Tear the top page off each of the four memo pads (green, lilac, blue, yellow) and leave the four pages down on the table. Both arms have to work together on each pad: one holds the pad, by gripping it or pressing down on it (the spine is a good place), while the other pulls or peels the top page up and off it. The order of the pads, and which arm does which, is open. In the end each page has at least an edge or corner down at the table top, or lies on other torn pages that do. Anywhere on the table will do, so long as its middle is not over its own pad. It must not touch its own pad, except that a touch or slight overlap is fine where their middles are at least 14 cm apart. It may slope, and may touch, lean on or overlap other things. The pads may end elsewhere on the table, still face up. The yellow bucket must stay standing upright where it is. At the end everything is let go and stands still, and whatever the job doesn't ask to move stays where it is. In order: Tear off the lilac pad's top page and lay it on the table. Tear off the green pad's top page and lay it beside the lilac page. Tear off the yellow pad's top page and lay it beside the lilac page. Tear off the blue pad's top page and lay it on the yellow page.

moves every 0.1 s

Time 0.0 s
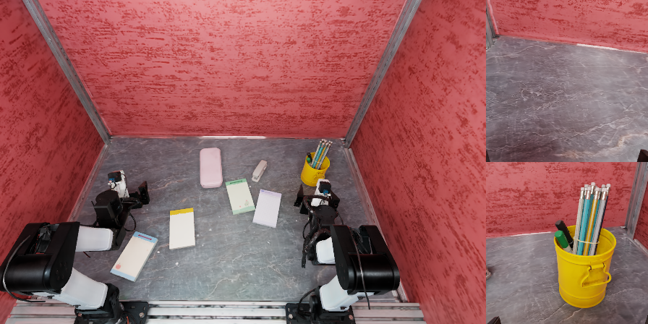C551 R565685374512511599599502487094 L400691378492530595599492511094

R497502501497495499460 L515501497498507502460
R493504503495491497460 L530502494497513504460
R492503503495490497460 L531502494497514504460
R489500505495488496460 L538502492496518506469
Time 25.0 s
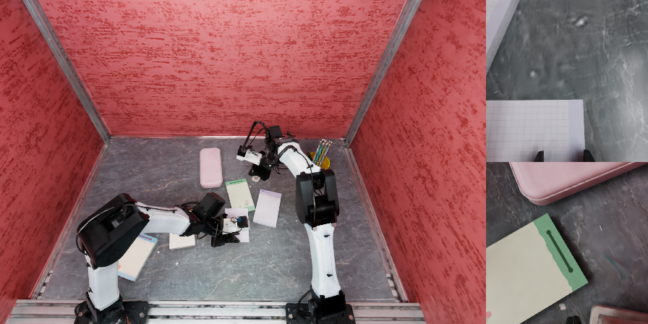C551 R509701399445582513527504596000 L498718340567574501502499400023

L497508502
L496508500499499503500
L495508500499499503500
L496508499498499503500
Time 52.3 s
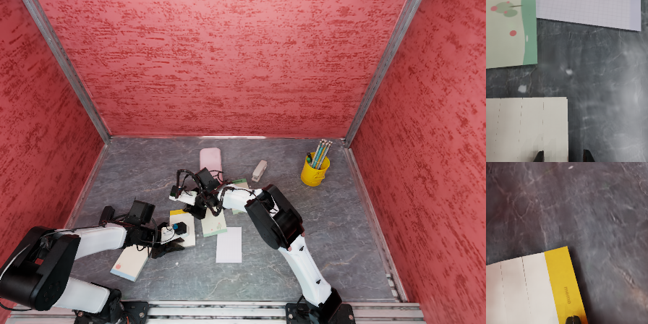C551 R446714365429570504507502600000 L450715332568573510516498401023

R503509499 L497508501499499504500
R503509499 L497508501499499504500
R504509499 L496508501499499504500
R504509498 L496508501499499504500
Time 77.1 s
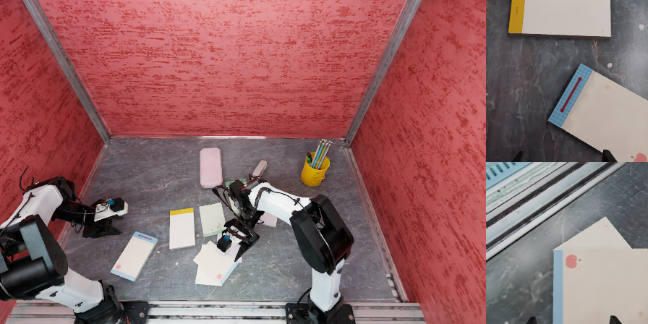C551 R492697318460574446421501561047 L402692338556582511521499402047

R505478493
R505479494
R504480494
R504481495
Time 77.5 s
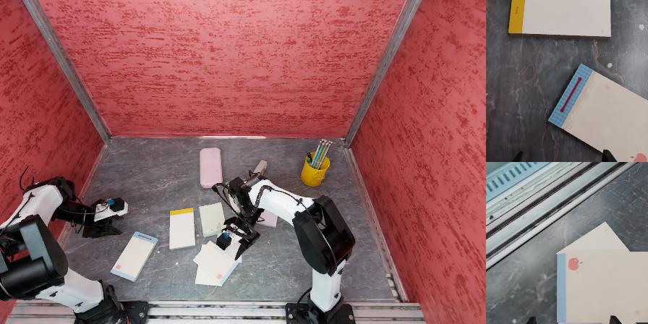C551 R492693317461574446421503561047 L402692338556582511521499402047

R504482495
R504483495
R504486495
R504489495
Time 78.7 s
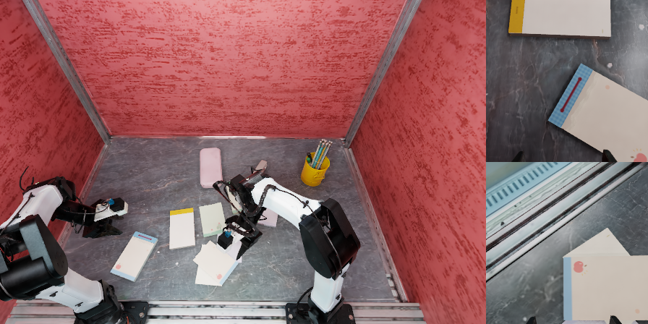C551 R493688316461574445421503561047 L402692338556582511521499402047

hold
hold
hold
hold
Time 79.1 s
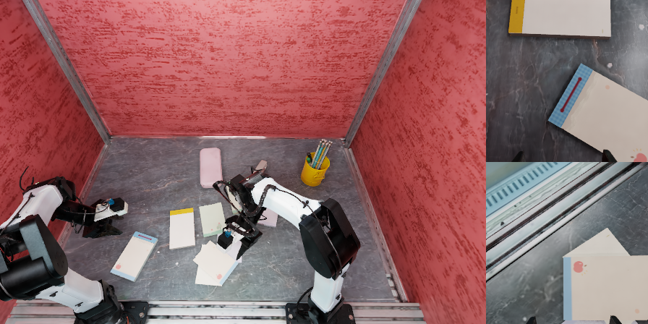C551 R493688316461574445421503561047 L402692338556582511521499402047

hold
hold
hold
hold
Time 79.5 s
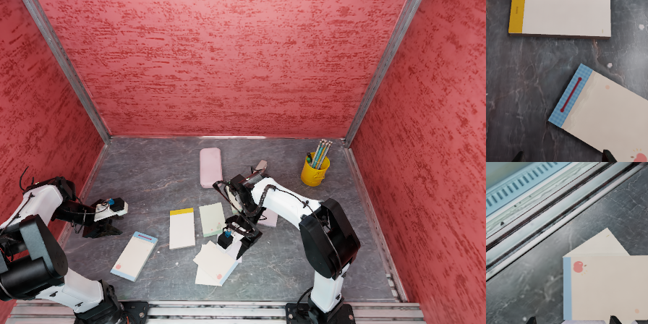C551 R493688316461574445421503561047 L402692338556582511521499402047

hold
hold
hold
hold
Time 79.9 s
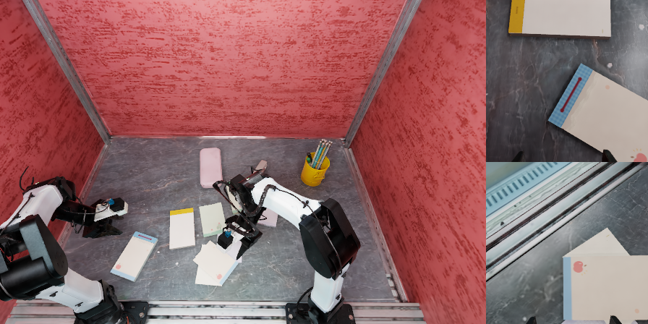C551 R493688316461574445421503561047 L402692338556582511521499402047

done
